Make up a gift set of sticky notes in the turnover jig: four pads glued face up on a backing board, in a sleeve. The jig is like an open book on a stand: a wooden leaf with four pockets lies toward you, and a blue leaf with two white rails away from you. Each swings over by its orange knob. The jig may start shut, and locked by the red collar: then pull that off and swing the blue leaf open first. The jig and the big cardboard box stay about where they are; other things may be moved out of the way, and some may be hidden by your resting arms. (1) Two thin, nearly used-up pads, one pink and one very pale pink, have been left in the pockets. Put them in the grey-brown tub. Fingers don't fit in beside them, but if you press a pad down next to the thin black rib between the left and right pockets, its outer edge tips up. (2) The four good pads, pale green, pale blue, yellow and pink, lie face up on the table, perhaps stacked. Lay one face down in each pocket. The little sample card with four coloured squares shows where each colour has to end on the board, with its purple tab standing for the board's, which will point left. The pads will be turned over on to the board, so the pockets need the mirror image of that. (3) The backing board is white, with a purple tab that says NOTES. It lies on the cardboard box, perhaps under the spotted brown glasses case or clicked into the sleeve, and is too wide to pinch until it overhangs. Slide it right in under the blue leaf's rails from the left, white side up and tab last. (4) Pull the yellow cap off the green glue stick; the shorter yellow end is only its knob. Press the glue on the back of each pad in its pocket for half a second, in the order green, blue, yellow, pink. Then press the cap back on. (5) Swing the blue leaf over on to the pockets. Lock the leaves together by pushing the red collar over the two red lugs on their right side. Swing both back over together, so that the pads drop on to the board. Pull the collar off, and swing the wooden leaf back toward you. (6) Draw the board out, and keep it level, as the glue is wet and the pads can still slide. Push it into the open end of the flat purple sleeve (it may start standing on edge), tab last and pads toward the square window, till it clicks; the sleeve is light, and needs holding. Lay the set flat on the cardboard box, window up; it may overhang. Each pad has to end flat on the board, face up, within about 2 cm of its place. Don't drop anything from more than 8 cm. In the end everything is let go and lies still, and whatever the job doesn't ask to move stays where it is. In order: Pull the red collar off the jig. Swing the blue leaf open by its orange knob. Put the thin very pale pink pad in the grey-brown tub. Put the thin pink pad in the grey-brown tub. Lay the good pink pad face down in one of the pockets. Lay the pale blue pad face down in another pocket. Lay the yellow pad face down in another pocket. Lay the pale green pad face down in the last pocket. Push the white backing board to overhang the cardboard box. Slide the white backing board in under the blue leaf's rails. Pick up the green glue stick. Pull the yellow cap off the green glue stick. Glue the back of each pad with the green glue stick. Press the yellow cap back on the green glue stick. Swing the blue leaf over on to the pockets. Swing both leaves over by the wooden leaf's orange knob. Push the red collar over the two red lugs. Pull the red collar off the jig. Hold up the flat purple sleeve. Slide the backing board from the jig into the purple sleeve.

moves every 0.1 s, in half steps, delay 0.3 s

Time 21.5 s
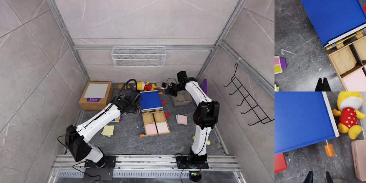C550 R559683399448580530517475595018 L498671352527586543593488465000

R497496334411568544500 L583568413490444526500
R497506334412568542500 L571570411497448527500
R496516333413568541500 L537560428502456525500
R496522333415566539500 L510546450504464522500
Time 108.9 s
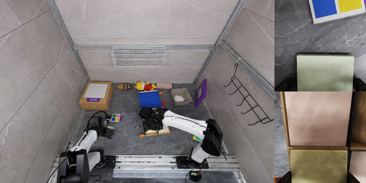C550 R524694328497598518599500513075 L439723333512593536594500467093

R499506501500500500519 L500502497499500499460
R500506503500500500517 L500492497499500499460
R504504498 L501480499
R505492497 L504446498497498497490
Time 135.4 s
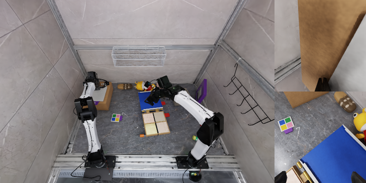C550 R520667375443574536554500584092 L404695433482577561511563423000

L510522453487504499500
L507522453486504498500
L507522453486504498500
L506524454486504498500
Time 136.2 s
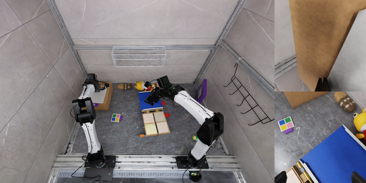C550 R520667375443574536554500584092 L405695426482576562510564424000

L508524470487504497500
L508524470484504497500
L508526470484504497500
L507522474486504498500
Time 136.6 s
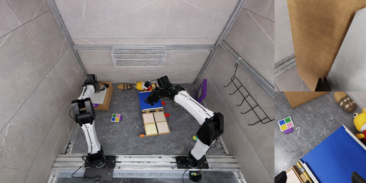C550 R520667375443574536554500584092 L405694425481576562510565424000

L507518477487504497500
L506508487490502496500
L507500493490502496500
L507480498491502498500
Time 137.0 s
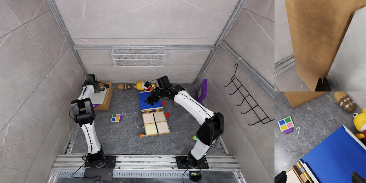C550 R520667375443574536554500584092 L405694424482577561510564423000

L506466502491502498500
L504448511
L504438517
L504460514
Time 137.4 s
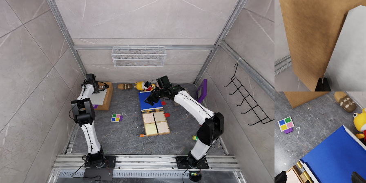C550 R520667375443574536554500584092 L405693421483580557510559420000

L505480512
L505502512
L504508517
L503506521
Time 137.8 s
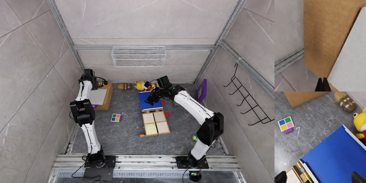C550 R520667375443574536554500584092 L405683422483580557510559420000

L502500525507502501500
L502496525508502499500
L500494527510502501500
L502494525510502501500
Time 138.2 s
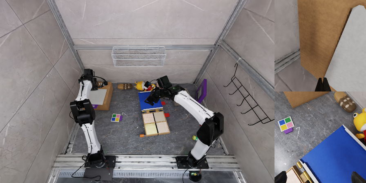C550 R520667375443574536554500584092 L406684420483582554511556418000

L501494523507502501500
L502492515507502501500
L502492510
L503496503
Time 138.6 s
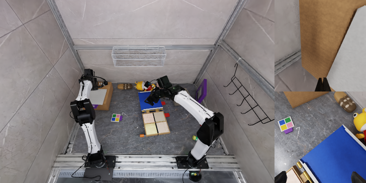C550 R520667375443574536554500584092 L405684421483582555510557419000

L503500497
L504502496
L502502494
L502502494
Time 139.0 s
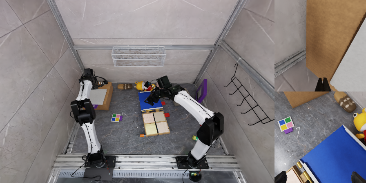C550 R520667375443574536554500584092 L405683424483580558510560421000

L500502494
L501498496
L501498496
L500496497
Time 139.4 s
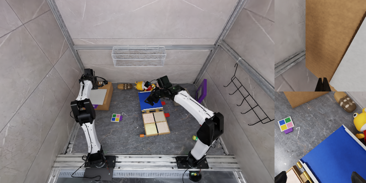C550 R520667375443574536554500584092 L405684424484580558510560420000

L500492497
L499490499
L500490500
L500478484
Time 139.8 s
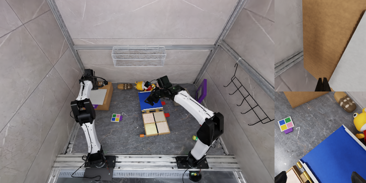C550 R520667375443574536554500584092 L405685423484580557510559420000

L501466472
L502466446506498500500
L504466429513496501500
L503474415520496499500
L499472419528494501500
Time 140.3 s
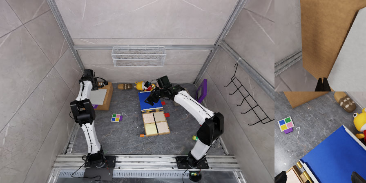C550 R520667375443574536554500584092 L406684421484581557510559420000

L497472419536494502500
L498472418538492502500
L499472408544492502500
L500468404546492503500
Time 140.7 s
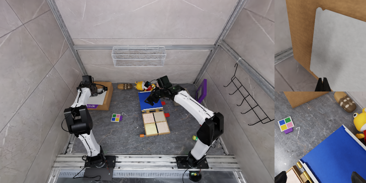C550 R520667375443574536554500584092 L408683405484580558510560421000

L500468391548492503500
L503466385550494504500
L502474395547494504500
L502482411541496505500
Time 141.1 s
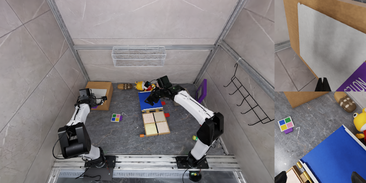C550 R520667375443574536554500584092 L410684382481569570512573432000

L500496452533498505500
L499512477524500503500
L496524502519500503540
L494528510516500503540
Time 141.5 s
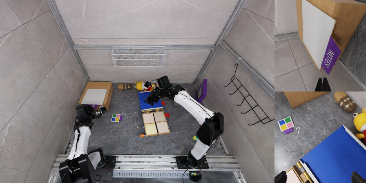C550 R520667375443574536554500584092 L411682364477554581512584448000

L492524515517498505531
L490522518520498504507
L488522519520498504500
L487518521522498506500
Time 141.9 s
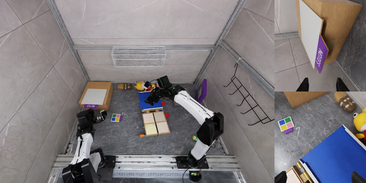C550 R520667375443574536554500584092 L412688359477547585511588454040

L486508525522498506500
L486500528523498507500
L487486523522498506500
L490478518517498505500
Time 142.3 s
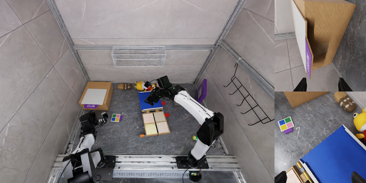C550 R520667375443574536554500584092 L412696360477544587511590457046

L492474512516498503500
L493482507510498501500
L495490506506498500500
L495498503
